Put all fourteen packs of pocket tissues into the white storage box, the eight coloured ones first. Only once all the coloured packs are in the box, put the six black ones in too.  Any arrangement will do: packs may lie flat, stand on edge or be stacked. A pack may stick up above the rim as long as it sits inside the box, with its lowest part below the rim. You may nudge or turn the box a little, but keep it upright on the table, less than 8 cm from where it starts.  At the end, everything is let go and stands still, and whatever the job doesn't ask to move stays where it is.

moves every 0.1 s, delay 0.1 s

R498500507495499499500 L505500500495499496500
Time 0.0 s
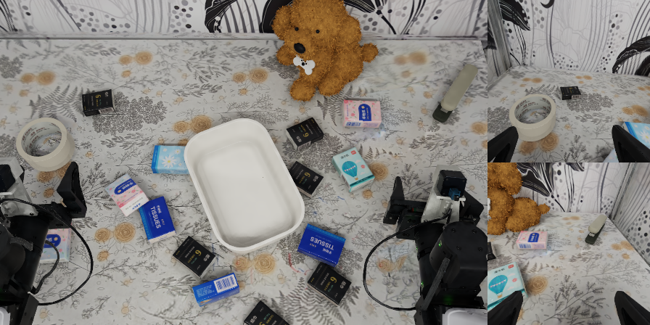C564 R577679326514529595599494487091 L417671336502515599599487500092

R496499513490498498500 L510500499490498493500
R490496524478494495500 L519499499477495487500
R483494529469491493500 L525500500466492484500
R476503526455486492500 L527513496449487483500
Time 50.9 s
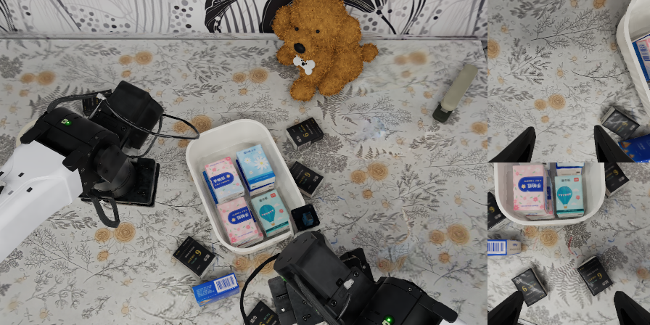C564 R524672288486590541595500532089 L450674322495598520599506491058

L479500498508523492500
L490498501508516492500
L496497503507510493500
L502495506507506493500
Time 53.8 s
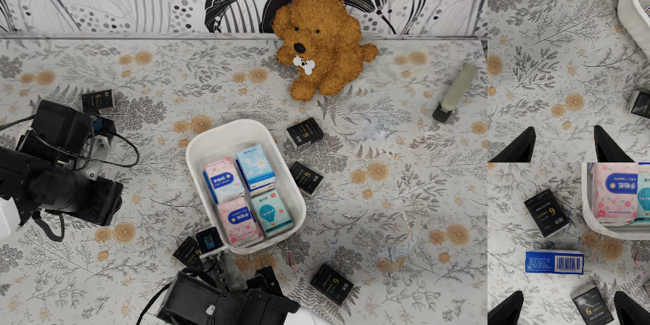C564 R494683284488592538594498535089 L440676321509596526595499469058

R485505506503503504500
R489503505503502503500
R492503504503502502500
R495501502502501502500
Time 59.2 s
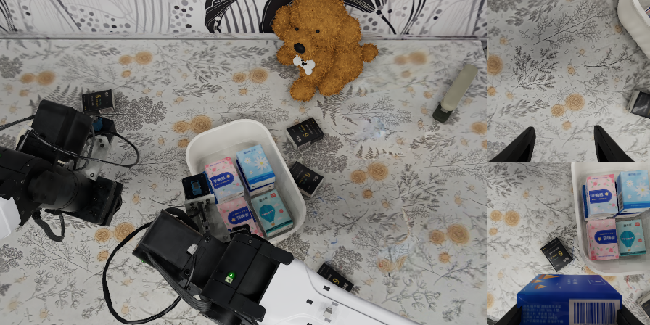C564 R488665300485589543596503527066 L440676321509596526595499469058

R505499577496492492490
R503504574497489492490
R500504573497487493490
R500508564498486493490 L505501497500501500500
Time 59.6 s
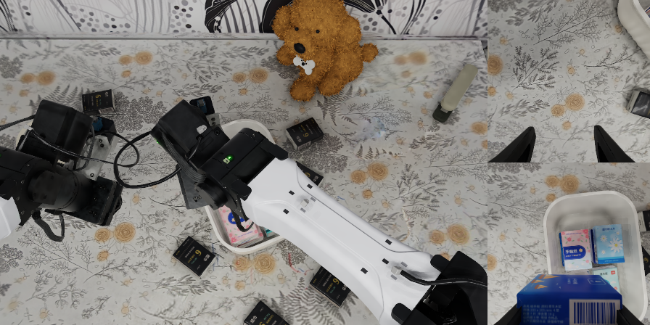C564 R490666329490591540596498527066 L440676321509596526595499469058

R500510556498487494490 L511501494500503500500
R501513539497489495490 L525504486500506500500
R501514529497491496490 L537507479500509499500
R501513516497493497490 L549513471501512499500
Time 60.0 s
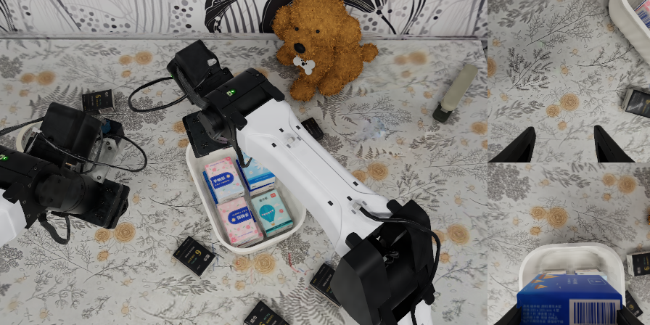C564 R492671352492592538594494534066 L447677318511596525593499463058

R499511508498495498490 L553518467501513499500
R499506502498496499490 L552520469503512498500
R498502500 L550521475504510497500
R497499500 L540526483504507498515
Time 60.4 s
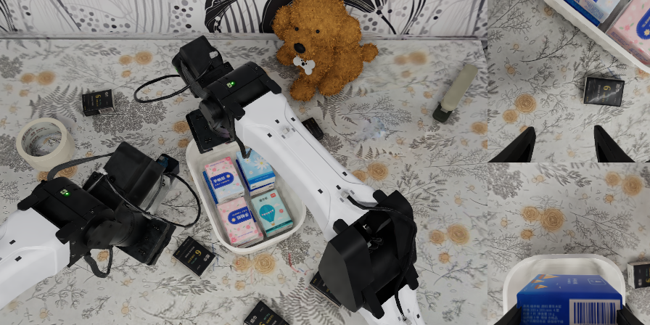C564 R492675354493593536593493536066 L463682307515597521586498449058

R497497500 L533529489504505499515
R497498500 L522531496503502500519
R497498500 L514529499503501500512
R497497500 L508522502503500499508
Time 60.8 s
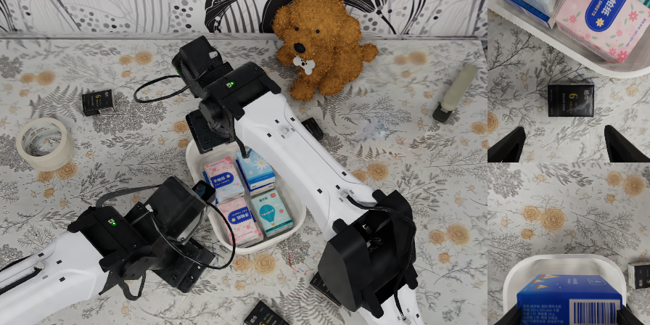C564 R492676354493593536593493537066 L474691302518596521581498442083

R497497500 L505517502
R497497500 L503513501
R498498500 L501512500
L499510499
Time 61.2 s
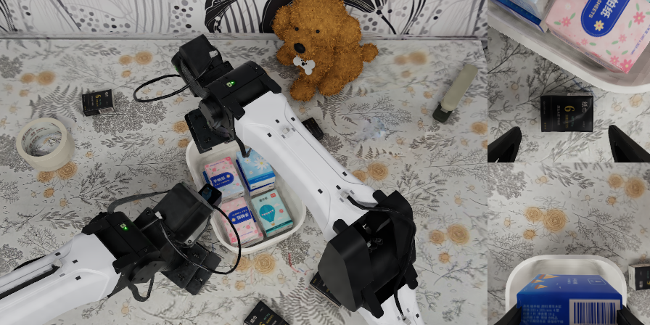C564 R492675354492593536592494538066 L475694303519595523581498442085

L498509498
L498508497
L497508496
L497508496
